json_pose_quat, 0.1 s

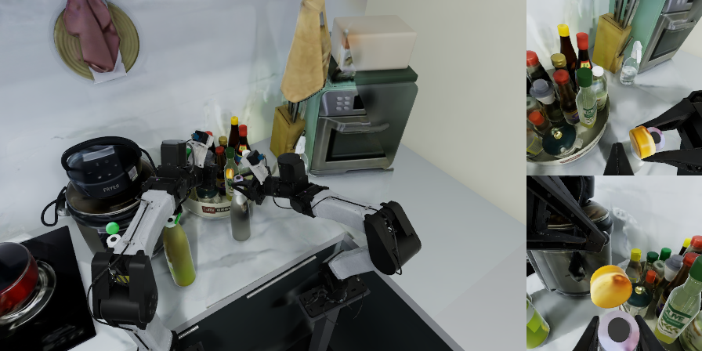R 327 -93 251, 72 66 -21, 67 -74 -1, 31. L 351 -41 304, 47 -77 -44, -81 -57 15, 0. Camera -370 167 973, 65 -32 -68, -44 -90 0
{"right": {"position": [0.327, -0.093, 0.251], "rotation": [0.229, -0.727, -0.278, -0.585], "gripper": 0.031}, "left": {"position": [0.351, -0.041, 0.304], "rotation": [0.298, 0.771, -0.353, 0.438], "gripper": 0.000}}

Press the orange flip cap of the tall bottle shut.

{"right": {"gripper": 0.000}, "left": {"position": [0.351, -0.050, 0.292], "rotation": [0.296, 0.766, -0.367, 0.437]}}
